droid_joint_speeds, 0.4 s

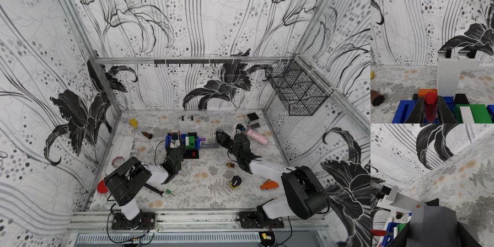R joints 22 84 35 29 -1 47, 393 -146 162, 87 36 -33, 3 -72 -69, 57. L joints -44 98 34 56 -44 -6, 377 108 174, 100 1 -6, 1 -100 0, 16. Camera -129 58 895, 64 0 -77, -1 -100 -1

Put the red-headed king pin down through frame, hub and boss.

[0.01, -0.01, 0.00, -0.02, 0.02, 0.04, 0.84, 0.00, 0.08, -0.02, 0.10, 0.00, 0.00, 1.00]
